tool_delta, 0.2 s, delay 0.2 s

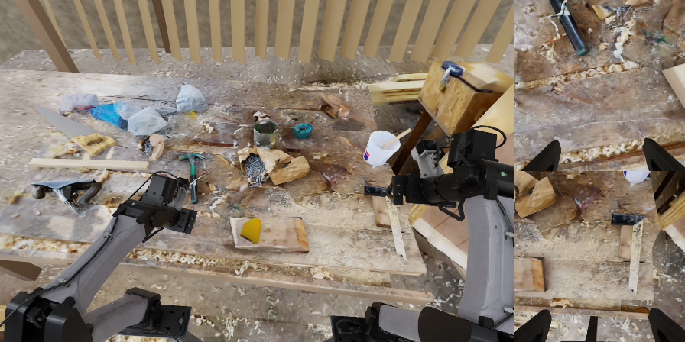R 396 526 357, 1 87 49, 100 1 -5, 92. L -219 715 381, 11 89 45, 96 2 -26, 78. Camera 852, 2 78 62, 100 -2 0

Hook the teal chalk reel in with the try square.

R500500500 L504503503497502501501
